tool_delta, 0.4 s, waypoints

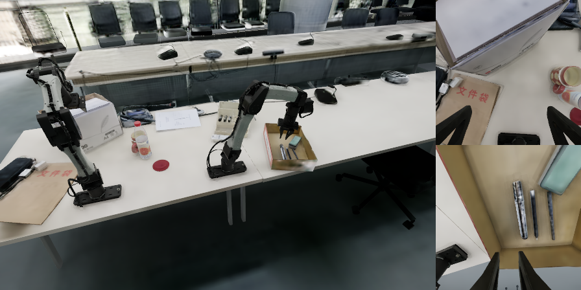R 346 721 963, -11 99 -1, 97 10 -24, 24. L -676 538 923, -14 89 43, 96 1 29, 94. Camera 849, 0 63 78, 100 0 0

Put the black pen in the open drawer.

R490555527488502476499 L500500500
